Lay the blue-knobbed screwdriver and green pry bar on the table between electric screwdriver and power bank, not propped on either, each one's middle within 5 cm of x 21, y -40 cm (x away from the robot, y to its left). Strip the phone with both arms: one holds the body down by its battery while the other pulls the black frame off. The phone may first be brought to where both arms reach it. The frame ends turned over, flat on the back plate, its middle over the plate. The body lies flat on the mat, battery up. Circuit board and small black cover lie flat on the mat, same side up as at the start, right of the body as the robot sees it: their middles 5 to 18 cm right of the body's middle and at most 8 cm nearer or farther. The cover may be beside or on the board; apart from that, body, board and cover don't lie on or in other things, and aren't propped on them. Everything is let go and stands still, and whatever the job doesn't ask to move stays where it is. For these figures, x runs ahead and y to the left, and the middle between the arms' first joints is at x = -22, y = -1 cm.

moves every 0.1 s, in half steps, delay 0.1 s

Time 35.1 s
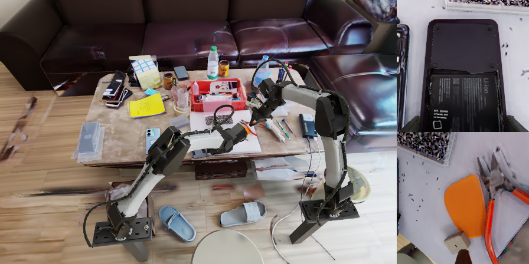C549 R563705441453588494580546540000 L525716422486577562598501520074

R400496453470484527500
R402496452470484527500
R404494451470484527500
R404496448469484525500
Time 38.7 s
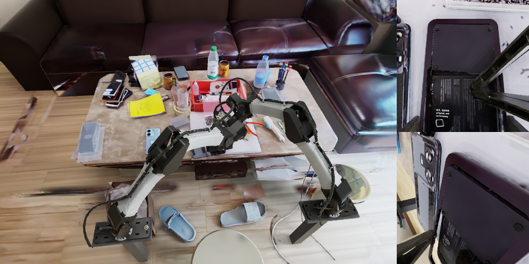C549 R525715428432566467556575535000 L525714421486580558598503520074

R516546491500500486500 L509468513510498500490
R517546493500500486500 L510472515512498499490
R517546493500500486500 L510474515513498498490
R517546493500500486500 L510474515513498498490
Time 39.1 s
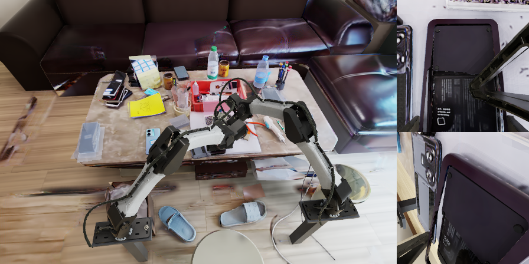C549 R525715428432566467556575535000 L525714421485581557598504520074

R517546493500500486500 L510474515513498498490
R517548493500500486500 L510474515513498498490
R517546493500500486500 L510474515513498498490
R519548492498500484500 L509476513513498498490
R519548492498500484500 L509476513512498496490
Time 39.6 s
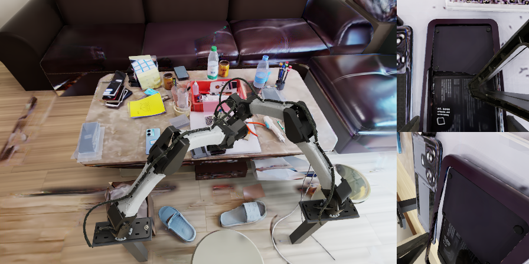C549 R525715428432566467556575535000 L525713421485580557598505519074

R519548492498500484500 L508476514511498495490
R519548492498500484500 L508478514509498496490
R519548492498500484500 L506478515509498496490
R519548492498500484500 L503480515509498496490
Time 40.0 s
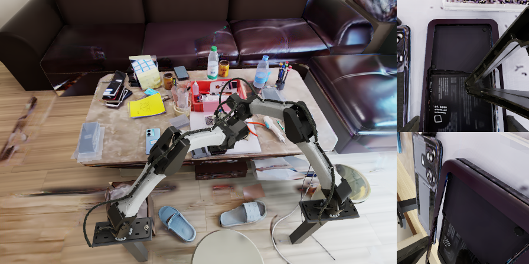C549 R525714428432566467556575535000 L526713421485580558598505519074

R519548492498500484500 L500482514508498497490
R519548492498500484500 L499482516508496497490
R514524495498500484500 L500482514508498497490
R507502500498500484500 L499484513508498497490
R514476500498500484500 L501486509505498497490
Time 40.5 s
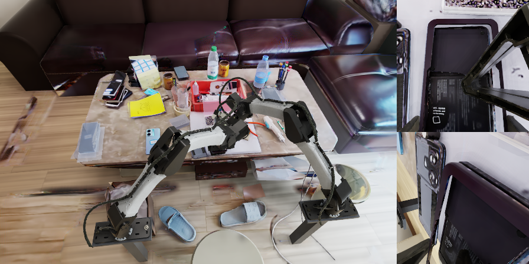C549 R524713429432566468555575536000 L527712422485578561598504519074

R524460493494500485500 L498498497
R543452484492498486500 L494510485491502501490
R557438484493498490500 L490520480488504504490
R578440486495498493500 L489528478485504506490
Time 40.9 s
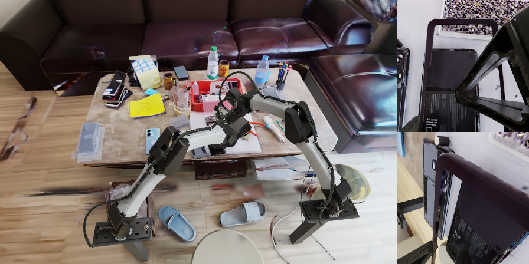C549 R526709429436570468560572536000 L529707425487574566598498521074

R596438490 L488530479485502506490
R585446491 L488530479486502508490
R552454490503506508540 L477508485490502503490
R520460486503514518540 L470486492492502496490
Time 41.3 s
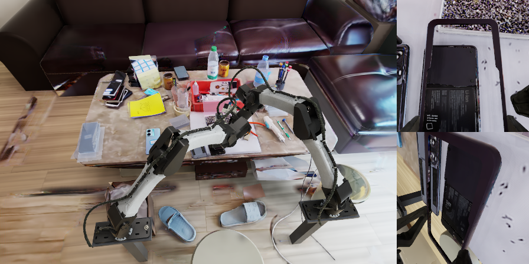C549 R538705430437571468563571532007 L528708424487575564598500520074

R495452486504522527540 L476476497497504478490
R474434501510526537540 L489472508501504460490
R463422514513530542540 L500482510506506449490
R458422517513532545527 L515490514508508443490
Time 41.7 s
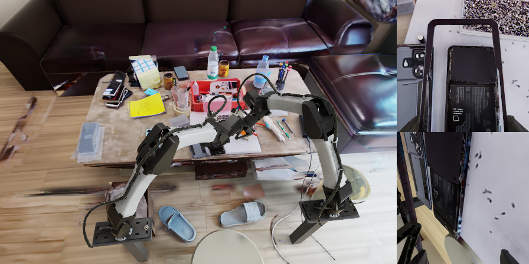C549 R543707426432568473564573523073 L520703422492577563597492522074

R457422516511532543511 L523492515509510440490
R457422516510532545500 L530488518512510437490
R453418514513530545500 L531478520512510435490
R451416510513528545500 L531472520514510434490
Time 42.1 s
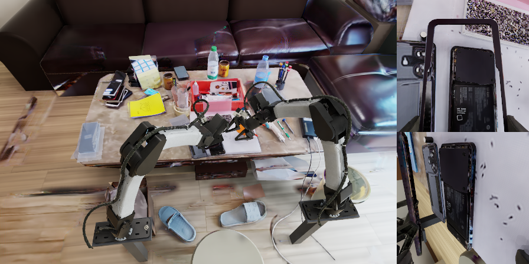C549 R541705426419558490557581510092 L517703421512575565592467521074

R449414512515528546500 L531468520514510431490
R450412513515530546500 L531466520514510431490
R454412515516532543500 L531464520516510432490
R454410515516534543500 L530460518516510432490
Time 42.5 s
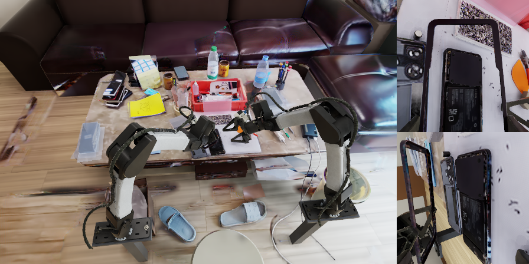C549 R537704426412548501548588503092 L515701422529567568581445519074

R456406517519534543500 L529456516517512431490
R457404516519536543500 L526452516517512431490
R459404515519536543500 L525448514519512430490
R460406513517536544500 L525444514520512432490
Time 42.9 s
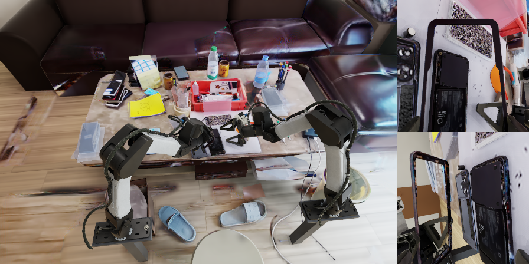C549 R531701426409536519536593497092 L514700423547553570561423517074

R462412512516536543500 L523440511522512430490
R464420511513536542500 L520438510522512430490
R467434509511536539500 L517446510521512433490
R473446507508532536500 L516458506518512443490
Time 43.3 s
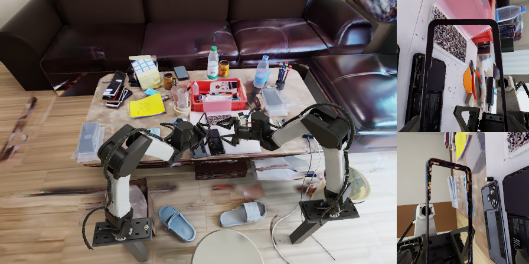C549 R526695426408523533523597496092 L513694424558535574539409512074

R480450507508528531500 L517472503514512451490
R485450506508526529500 L514478500514512458490
R486450505509524526500 L512480499514512461490
R484454502509522526500 L506484498513512463490
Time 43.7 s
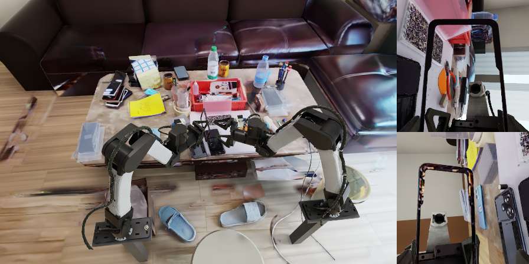C549 R522693426413513547512599495092 L513689426564516575516402507074

R484458502507520524500 L505488497511512467490
R490460503508514521500 L508490494510510476490
R492456503507508517500 L510494493508510484490
R495452503509504516500 L511500492507510490490
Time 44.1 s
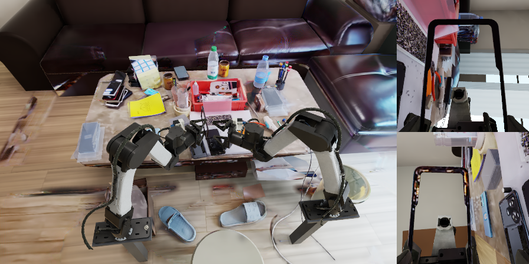C549 R521694426416510553508600494092 L512687426566506575504400504074

R493452500508502514500 L511508492505510494490
R492454499509500513500 L511514492505510497490
R490454497509500513500 L510518493503510498490
R492458496508498511500 L508516494503508498490
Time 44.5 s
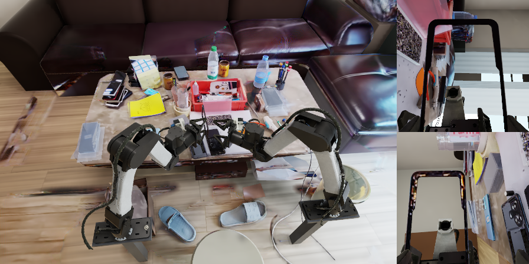C549 R521692427417507555505600495092 L513688426567504574502400503074

R495466496507498510500 L505504497503506498490
R498476497505500507500 L502494499
R499484498 L500492500
R499488498
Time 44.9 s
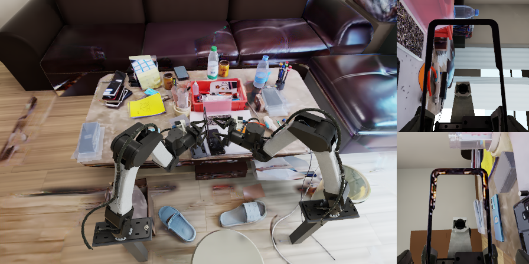C549 R520689427416503554502600497092 L513688425570503572501400502074

R500492500
R500494500
R500494500
R501494502
R500494500
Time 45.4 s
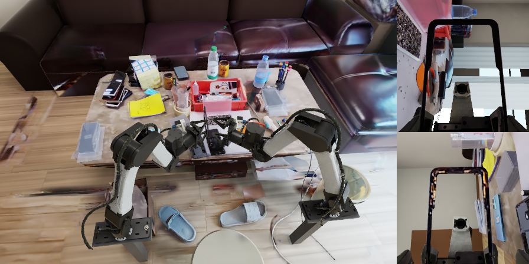C549 R520689426416502554501600498092 L513688425570502572501400502074

hold
hold
hold
R500506500
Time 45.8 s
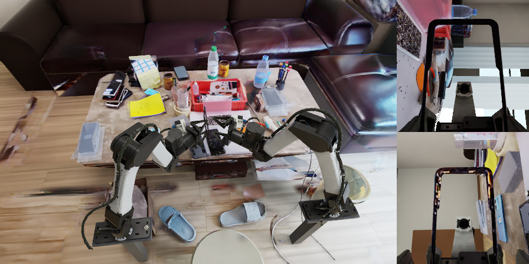C549 R520687426416501555500600498092 L513688425570502572501400502074

R500504500
R500504500
R500504500
R500504500
R500504500
R500504500
R500504500
R500504500
R500504500
R500504500
R492506489
R484506477497500500500
R476506466
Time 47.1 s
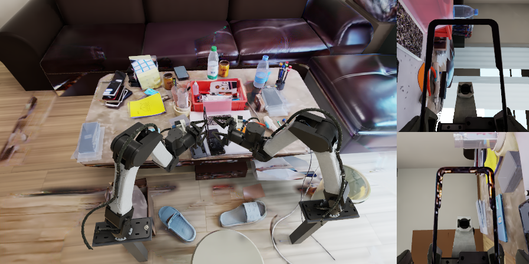C549 R519688425416502554501600498092 L513688425570503572501400502074

R474506464
R486506480
R491506487
R493506490
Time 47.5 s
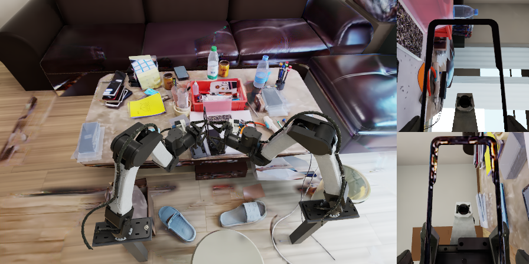C549 R516688420415502553501600498092 L513688425570503572501400502074

R491504484
R491506484
R493504487
R497506490
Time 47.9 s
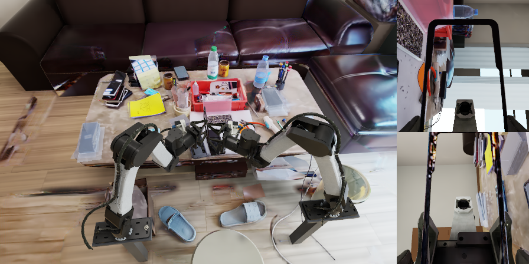C549 R514688417416502554501600498092 L513688425570503572501400502074

R499506488
R500504486
R502506489
R505504494
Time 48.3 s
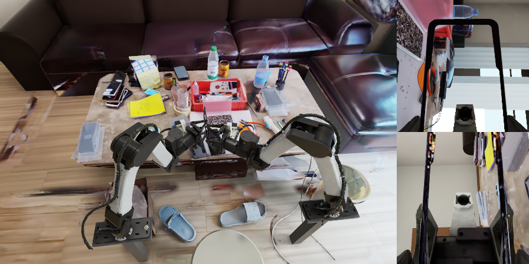C549 R512688415416502554501600498092 L513688425570503572501400502074

R506506498
R507506500
R507506500
R506506498499500498465
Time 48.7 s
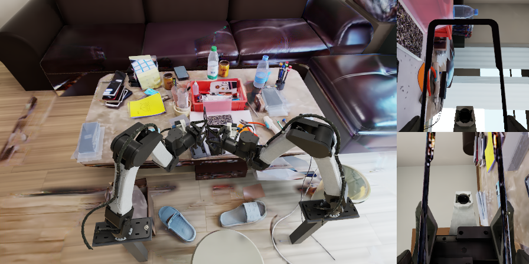C549 R512688415416502554501600498092 L513688425570503572501400502074

R506504498499500498465
R506502498499500498482
R506502498499500498485
R504502499500500500485
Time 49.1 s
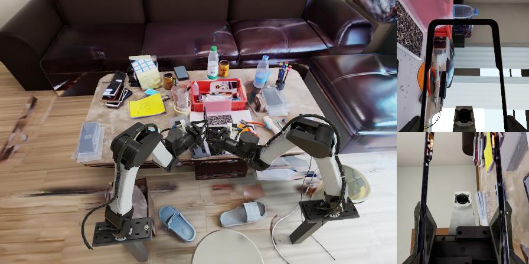C549 R513688414416502554501600497074 L514688425570502571501400502074

R503502500500500500485
hold
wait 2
L498500501501498502520
L498500501501498502520
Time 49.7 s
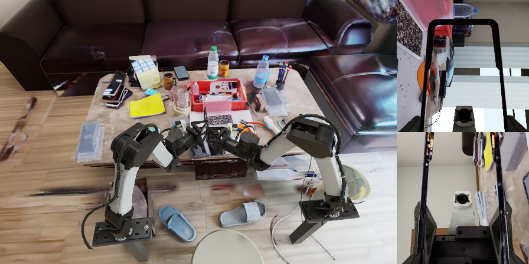C549 R513688414416502554501600497074 L514688425570502571501400502075

L498500501501498502518
R496494501
R495492503 L478498486
R495492503 L453496475
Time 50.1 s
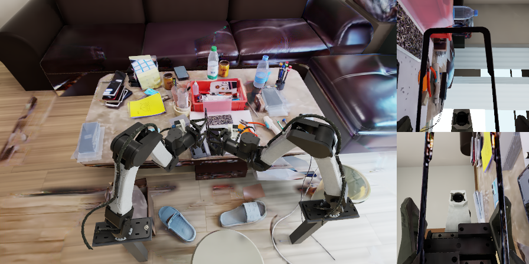C549 R514689414416504554502600497074 L513688425569503572502400502092

R497492502 L430492464
R496492501 L426470462505502497500
R492498499505498487490 L432452460510506493500
R490506497508496470490 L437450457510508493500
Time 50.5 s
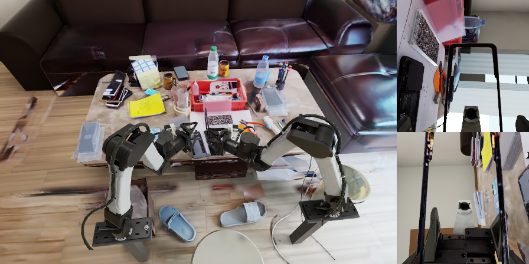C549 R513689414416504554502600497074 L499690422566507575504400506092

R490516493511496453490 L437454454508510494500
R490524490512494445490 L437458454508510494500
R490536485512494437490 L440460454507512495500
R492550481511494433490 L440464454507512495500
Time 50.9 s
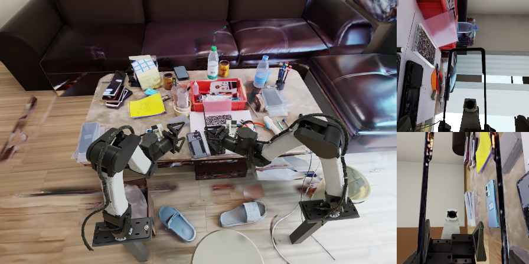C549 R512687414417513554517599502074 L487686418565505575502400505092

R496558481509494430490 L441466451505512497500
R500556483509496430490 L442472450503512498500
R504554485510496429490 L444476449502512499500
R507550485512496430490 L446482448499514498500
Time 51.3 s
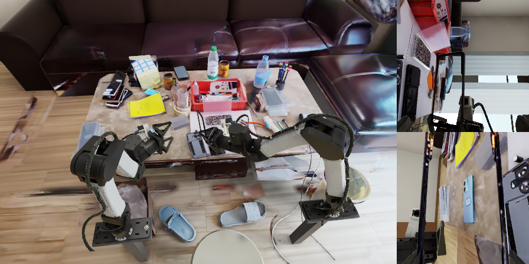C549 R508691412422536552546588508074 L473680412565501576501400500092

R510550486512496430490 L447488450496514501500
R513548488510498434490 L455494451494514499500
R517548490509498444490 L473500458493516500500
R519558489509498440490 L496510466493516500500
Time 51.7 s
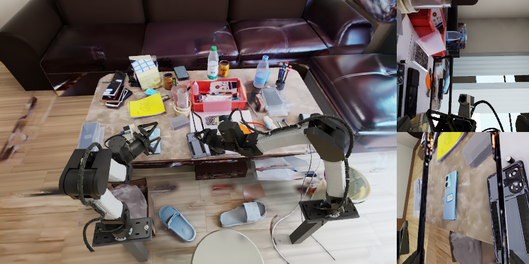C549 R506691410430548552563577514074 L462676409564499577501400499092

R521570488510498434490 L511512475492514499500
R515572487509498430490 L515512480494512499500
R517576486508498425490 L513508483494508499500
R524580485509498423490 L511506485496508498500
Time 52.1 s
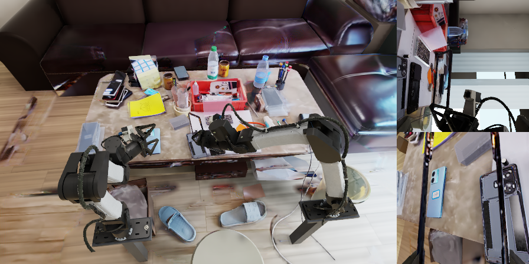C549 R503693409442561554579558519074 L462676407567501574501400500092

R530580486509498420490 L510506486496506498500
R534578486510498421490 L509504489
R537574486510498424490 L505500494
R541568488510500434490 L502498496
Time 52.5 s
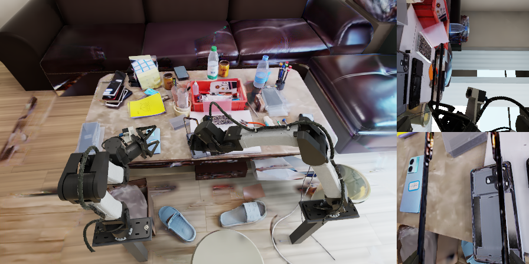C549 R501697408458571556591535523074 L462677405569502573501400502092

R542564490508500435490
R540562491510500434490
R536554492509498440490
R542550490507498451490
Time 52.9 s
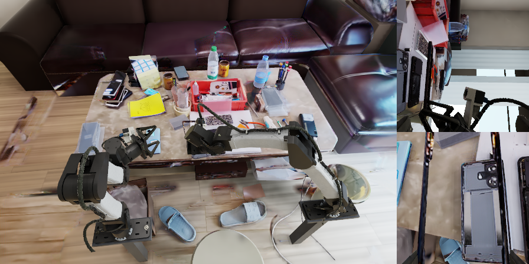C549 R500700407472576559595516525074 L462677405569501572500400502092

R547546491504500460490
R542540497502502469490
R533536498501502474490
R526534499504502478490
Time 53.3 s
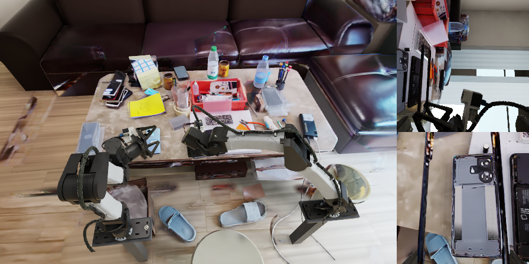C549 R503702406479578559596507526074 L462677405569501572500400502092

R523532498502500482490
R518522497501500487490
R508508497501500494490
R503504498
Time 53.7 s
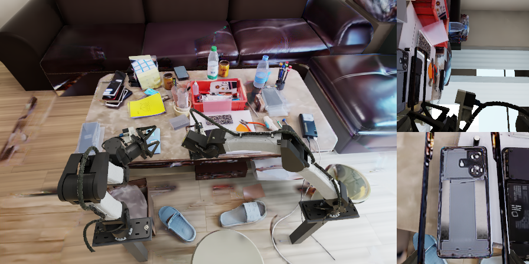C549 R506706406485578560597499525074 L462677405569501572500400502092

R500504497
R499504498
R500504500
R500504500
R501504502
R500504500
hold
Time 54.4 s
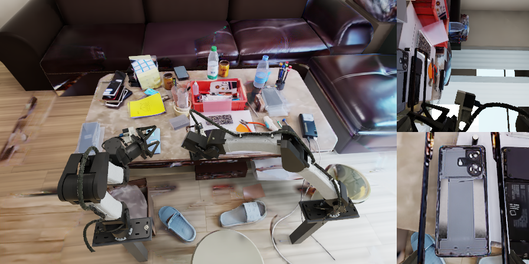C549 R506706406485578560597498525074 L462677405569501572500400502092

hold
hold
R498514501
R498526501
R498532501
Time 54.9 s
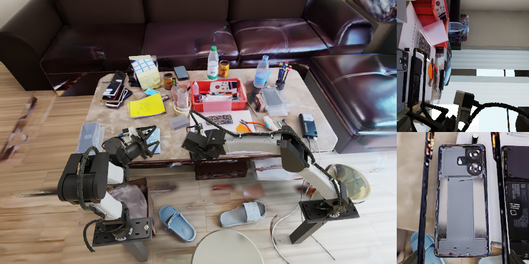C549 R506707405486578560597498525074 L462677405569501572500400502092

R495524503
R492518503
R492514503
R495512503
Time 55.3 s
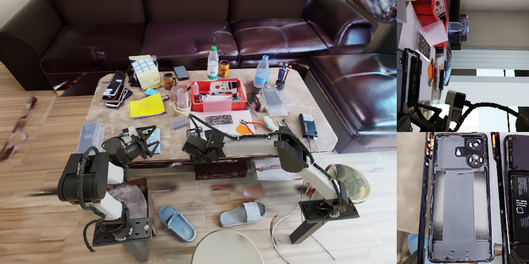C549 R506712405486578560597498525074 L462677405569501572500400502092

R497516502
R498518501
R498518501
R497512502
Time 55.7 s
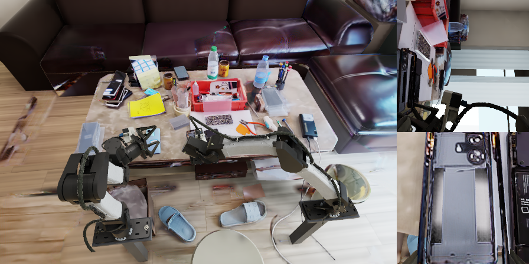C549 R506714405486578560597498525074 L462677405569501572500400502092

R497504502
R497500502
R497498502
hold
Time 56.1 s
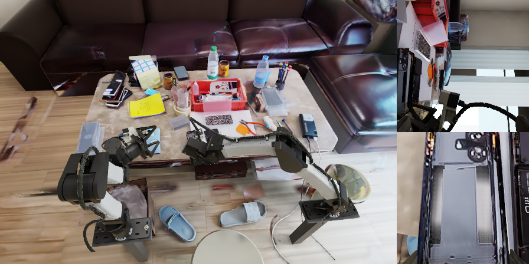C549 R506715405485578560597498525074 L462677405569501572500400502092

hold
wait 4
R498500501500500500514
R497500500500500500510
R497500500500500500507
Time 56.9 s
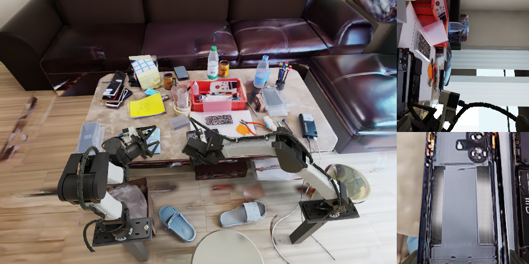C549 R506715406485578560597499525080 L462677405569501572500400502092

hold
R498496501
R498494501
R498494501
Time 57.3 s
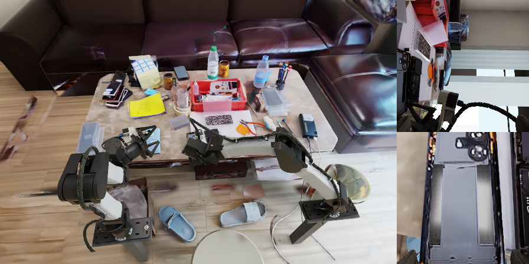C549 R506715406485578560597498525083 L462677405569501572500400502092

R498494501
hold
hold
hold
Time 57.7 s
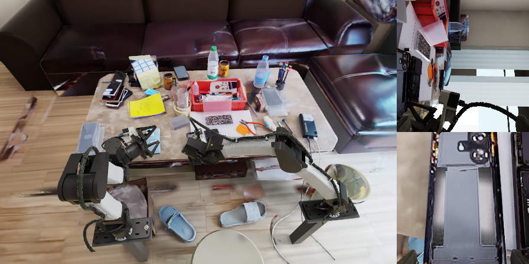C549 R505715406485578561597499525083 L462677405569501572500400502092

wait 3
R502480499
R502458499
R503430500
R504408502
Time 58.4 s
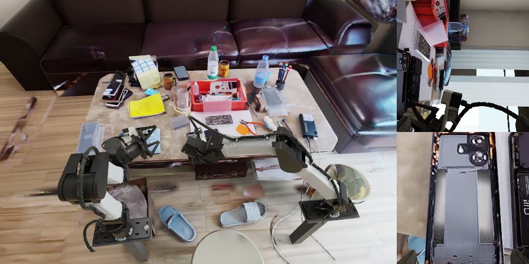C549 R505711406485578560597499525083 L462677405569501572500400502092

R514420512499486498500
R521436519499472498500
R533460528498458497500
R527470537498450501500
